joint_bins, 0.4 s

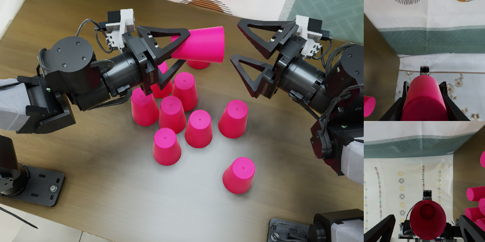R joints 19 66 22 42 -44 89, 268 -90 224, 46 89 -1, -2 0 -100, 91. L joints -55 70 24 45 -6 -91, 245 10 223, 67 -74 -2, 2 -1 100, 50. Camera -96 -68 705, 39 9 -92, 21 -98 -1

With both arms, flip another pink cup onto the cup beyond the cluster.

160 136 132 132 160 127 255 128 128 128 128 128 128 133
